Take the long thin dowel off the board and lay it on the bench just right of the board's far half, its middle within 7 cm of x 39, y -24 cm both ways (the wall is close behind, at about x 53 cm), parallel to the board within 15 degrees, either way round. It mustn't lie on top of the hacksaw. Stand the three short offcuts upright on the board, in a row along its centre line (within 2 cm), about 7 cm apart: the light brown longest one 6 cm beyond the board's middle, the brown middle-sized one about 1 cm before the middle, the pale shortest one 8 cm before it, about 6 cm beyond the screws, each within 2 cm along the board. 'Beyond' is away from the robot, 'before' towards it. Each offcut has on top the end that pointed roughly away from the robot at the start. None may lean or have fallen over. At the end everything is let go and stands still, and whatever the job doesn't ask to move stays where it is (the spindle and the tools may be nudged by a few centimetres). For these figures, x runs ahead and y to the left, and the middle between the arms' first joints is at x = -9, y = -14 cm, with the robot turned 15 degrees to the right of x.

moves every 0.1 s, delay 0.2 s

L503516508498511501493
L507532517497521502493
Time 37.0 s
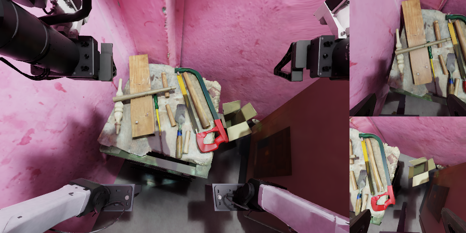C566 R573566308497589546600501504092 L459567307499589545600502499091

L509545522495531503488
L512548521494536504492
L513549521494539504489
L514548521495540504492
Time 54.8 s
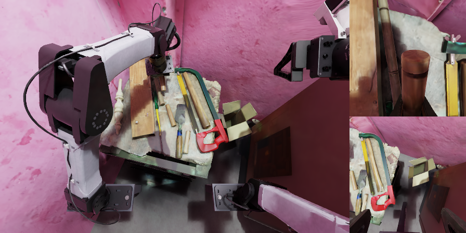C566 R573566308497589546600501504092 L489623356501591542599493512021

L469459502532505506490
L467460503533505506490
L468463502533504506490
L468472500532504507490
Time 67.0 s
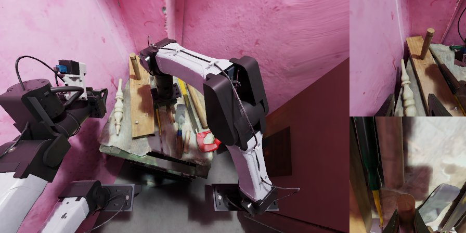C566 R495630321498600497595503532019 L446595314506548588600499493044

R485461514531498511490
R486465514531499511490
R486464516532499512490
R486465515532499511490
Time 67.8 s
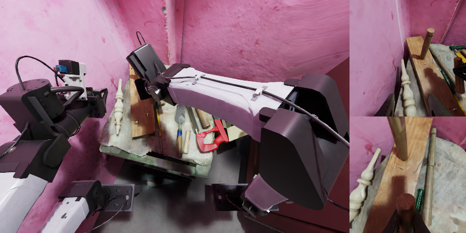C566 R476613334461566564589510544019 L446595314506548588600499493044

R484490515531499509490
R483504515529499508490
R484520513526500505490
R492521507516501500490
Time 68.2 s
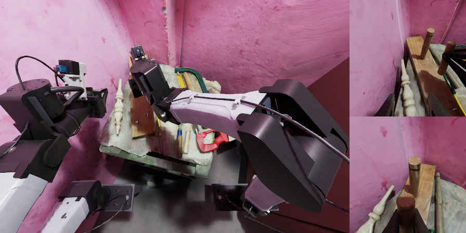C566 R468606340450531581586510550019 L446595314506548588600499493044

R499514501506501496490
R502498500503501497490
R501489500503501500490
R501490500503501501490
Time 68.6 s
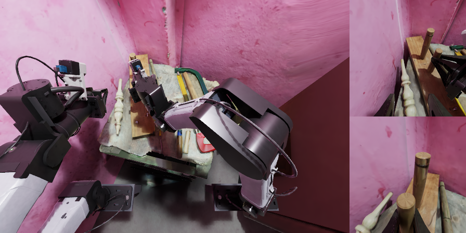C566 R466614342449522583586503552019 L446595314506548587600499493044

R501489500502502501490
R501491500
R500492500
R500492500
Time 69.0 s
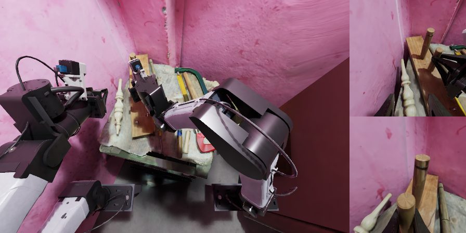C566 R466614342450521584586502551019 L446595314506548587600499493044

R499492500
R499492500
R499492500
R499493500
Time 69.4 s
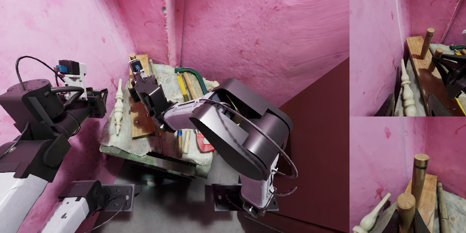C566 R467613342451521584587502550019 L446595314506548587600499493044

R499496500
hold
hold
hold
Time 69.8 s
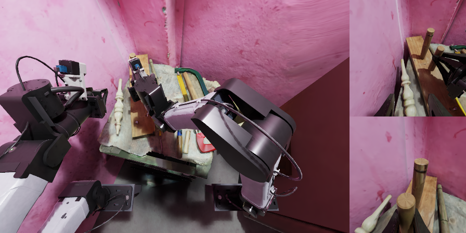C566 R466612342451521584586502550019 L446595314506548587600499493044

hold
R500506500
R500512499
R500517498
R500524497
R501531497497500498490
R502537497496500496490
R503536498496500496490
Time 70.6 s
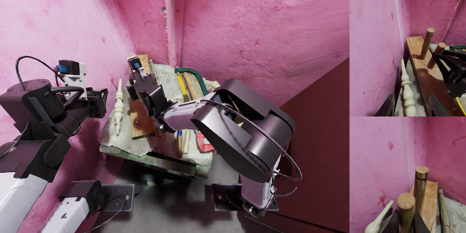C566 R465610342450515585586504550019 L446595314506548587600499493044

R503532498496500496490
R503529498496500496490
R503528498496500496490
R503528498496500496490
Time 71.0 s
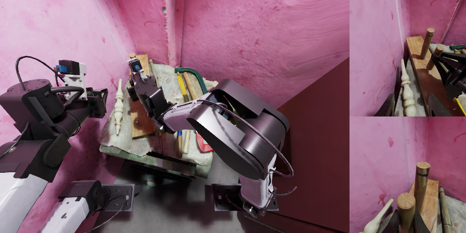C566 R465612342450516585586504550019 L446595314506548587600499493044

R503528498496500496490
R503524498497500497490
R502514499
R501504500
hold
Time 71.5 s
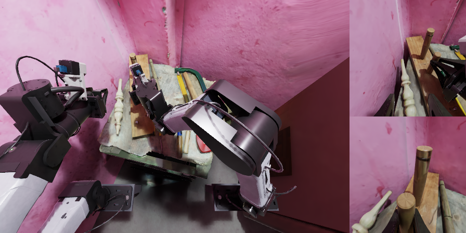C566 R466618341450520584586502550019 L446595314506548587600499493044

hold
R501501500500500500514
hold
R500500500500500500507
hold
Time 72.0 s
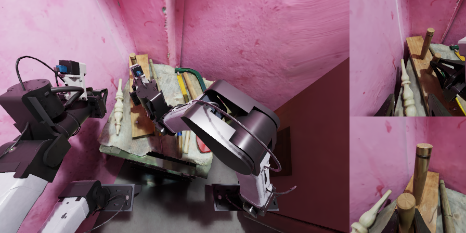C566 R466618341450520584586502550030 L446595314506548587600499493044

R500500500500500500504
R500500500500500500505
R500500500500500500511
R500500500500500500508
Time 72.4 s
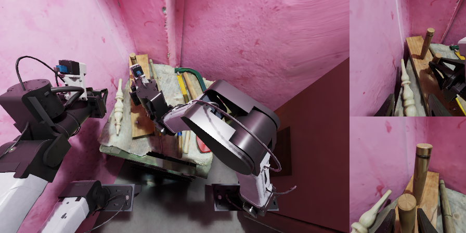C566 R466618341450520584586502550032 L446595314506548587600499493044

R508494486500500500508
R517488472
R527481461493504499500
R529463460490508501500
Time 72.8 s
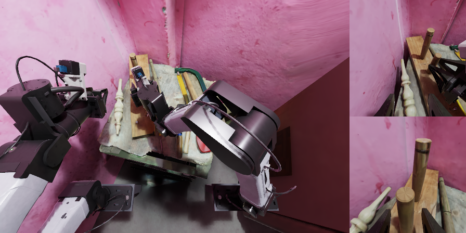C566 R470623337451525583586500551043 L446595314506548587600499493044

R532460466485513503500
R534468472481517504500
R535478475477520503500
R533480476477522504500
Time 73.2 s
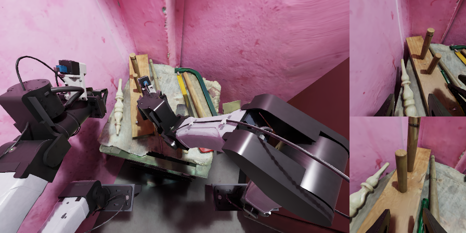C566 R483621321465552578591500541043 L446595314506548587600499493044

R526472480479523507500
R521465483481523509500
R520466483481523509500
R519471481480522508500
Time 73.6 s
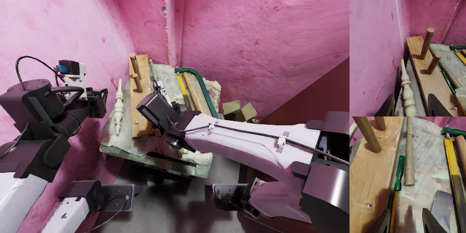C566 R496623311487575564597498523043 L446595314506548587600499493044

R517475480479521508500
R518478480478521508500
R518485481477520508500
R516492480475518508500
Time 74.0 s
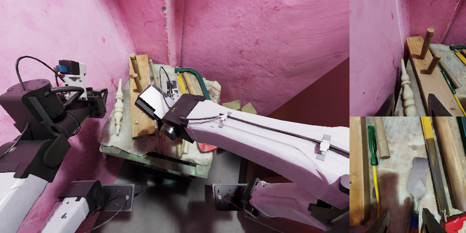C566 R507621301504591542600494503043 L446595314506548587600499493044

R512504480472513509492
R509514481469509509492
R507523481467505510487
R505526482466502511491
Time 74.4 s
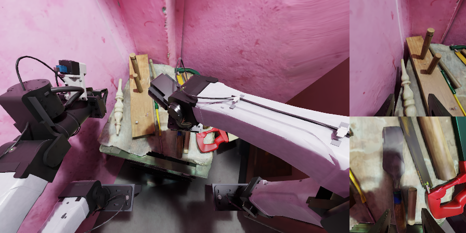C566 R517626294508599507599493485034 L446595314506548587600499493044

R498514488477499511495
R493502493488497509500
R489492497496497508500
R492491500499498506500
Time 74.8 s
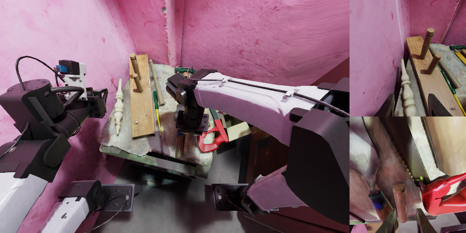C566 R520633290503599483598494483028 L446595314506548587600499493044

R494492502500498504500
R495492502500498503500
R496492503501499503500
R496493504501500503500
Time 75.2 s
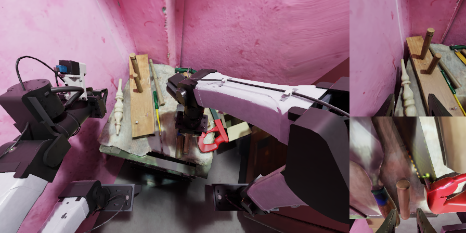C566 R519633289501598481599496485028 L446595314506548587600499493044

R498495503
R499496503
R500497502
R500497501
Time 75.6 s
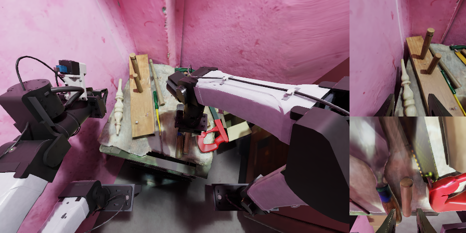C566 R518632290499598481599498485028 L446595314506548587600499493044

R500497501
R500498501
hold
hold
hold
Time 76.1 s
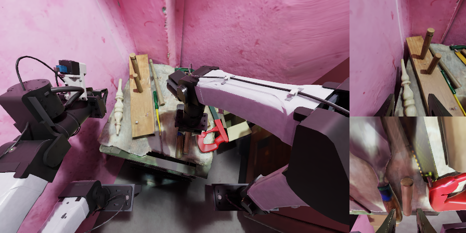C566 R518631290498598482599499485028 L446595314506548587600499493044

R500511498
R501521497
R503528494
R508531487497500497500
R508529487496500496500
R508526487495500495500
